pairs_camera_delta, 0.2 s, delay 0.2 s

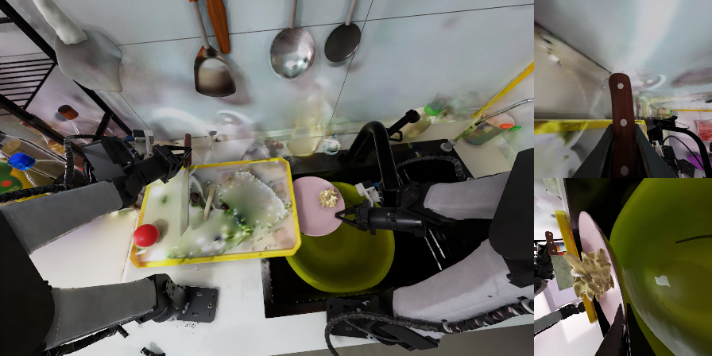R 216 113 573, -77 7 64, 57 53 63, 5. L -233 -72 559, 50 -47 73, 52 -51 -69, 27. Camera 551, -4 -47 -88

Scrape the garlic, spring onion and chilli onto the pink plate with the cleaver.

R: position x=+0 y=+1 z=+0 rotation rx=-0.1 ry=-0.1 rz=+0.0 grip=-5 | L: position x=+1 y=-6 z=-7 rotation rx=+1.6 ry=+1.2 rz=+0.6 grip=-24
